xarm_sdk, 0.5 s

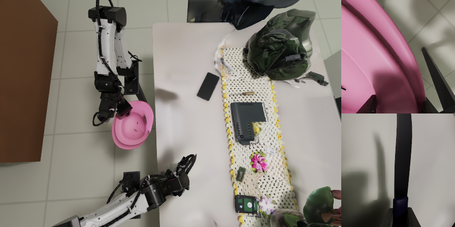R 246 -247 72, 49 4 -87, 73 -55 39, 17. L -23 92 68, 4 -18 -98, -65 74 -16, 51. Camera 197 -149 897, 2 25 -97, 100 -6 0
right.set_servo_cartesian([245.8, -246.8, 72.0, 155.6, -17.5, 60.7])
right.set_gripper_position(154)
left.set_servo_cartesian([-23.1, 92.2, 68.4, -170.7, -5.2, -139.5])
left.set_gripper_position(458)

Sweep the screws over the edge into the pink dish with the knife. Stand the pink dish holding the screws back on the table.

right.set_servo_cartesian([296.1, -316.8, 59.8, 177.8, -12.5, 31.1])
right.set_gripper_position(0)
left.set_servo_cartesian([127.3, 76.3, 70.9, -168.9, -4.4, -128.8])
left.set_gripper_position(115)
